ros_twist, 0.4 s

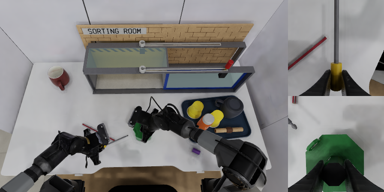R 237 -4 88, 12 33 -94, 93 -37 -1, 24. L 157 179 75, 13 -27 -95, -91 -41 -1, 13. Camera 2 2 868, 45 -1 -89, 0 -100 1

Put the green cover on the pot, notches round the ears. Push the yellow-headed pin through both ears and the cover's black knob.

right_twist: {linear: {x: 0.000, y: 0.001, z: 0.001}, angular: {x: 0.00, y: 0.00, z: 0.00}}
right_gripper: {position: 0.013}
left_twist: {linear: {x: 0.000, y: 0.000, z: 0.000}, angular: {x: 0.00, y: 0.00, z: 0.00}}
left_gripper: {position: 0.000}
